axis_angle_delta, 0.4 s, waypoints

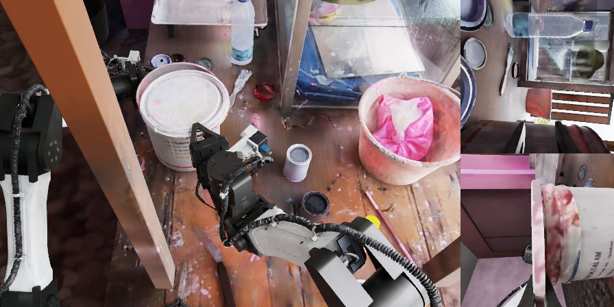R 391 119 201, 82 57 -8, -6 -5 -100, 7. L 580 260 114, 58 -81 -11, 9 -7 99, 31. Camera -65 -57 865, 53 13 -84, 23 -97 0

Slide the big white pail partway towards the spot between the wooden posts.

right position: -0.9 -1.1 5.7; rotation: 0.52 -0.85 0.00 2.7; gripper: 0.0
left position: -1.7 -2.0 0.1; rotation: 0.67 -0.71 -0.22 0.3; gripper: 3.0
